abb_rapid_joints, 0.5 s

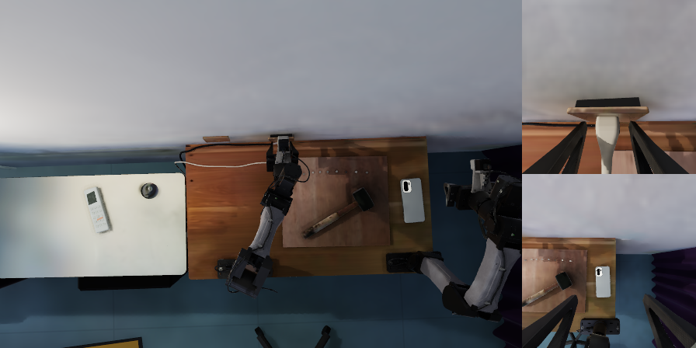R joints -13 76 99 -85 -4 -12, 272 -354 309, 45 -1 -89, 0 -100 1, 92. L joints -27 94 51 10 -21 -15, 433 164 133, 86 -2 -51, -2 -100 0, 58. Camera 271 238 1450, 5 0 -100, -4 -100 0
T_ROB_R: MoveAbsJ [-12.8,76.4,98.8,-85.1,-4.5,-12.0], vmax, fine, tool0;
T_ROB_R: g_MoveTo 92.0;
T_ROB_L: MoveAbsJ [-26.6,94.2,51.2,9.8,-21.3,-14.7], vmax, fine, tool0;
T_ROB_L: g_MoveTo 58.4;

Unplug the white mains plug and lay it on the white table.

T_ROB_L: MoveAbsJ [-26.4,94.2,51.3,9.8,-20.7,-14.3], vmax, fine, tool0;
T_ROB_L: g_MoveTo 18.4;
